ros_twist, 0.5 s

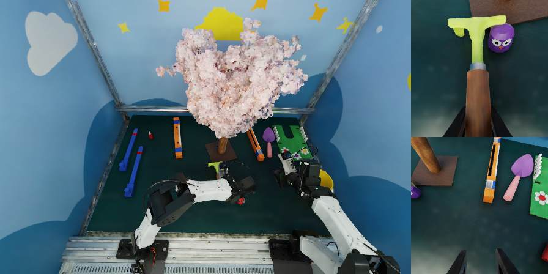R 294 -272 123, 72 25 -65, 33 -94 0, 33. L 272 -15 44, 65 16 -75, 17 -98 -6, 22. Camera -126 62 870, 64 0 -77, 1 -100 1

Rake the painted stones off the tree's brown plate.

right_twist: {linear: {x: 0.000, y: 0.000, z: 0.000}, angular: {x: 0.00, y: 0.00, z: 0.00}}
right_gripper: {position: 0.033}
left_twist: {linear: {x: -0.019, y: 0.034, z: 0.000}, angular: {x: 0.00, y: 0.00, z: -0.40}}
left_gripper: {position: 0.000}
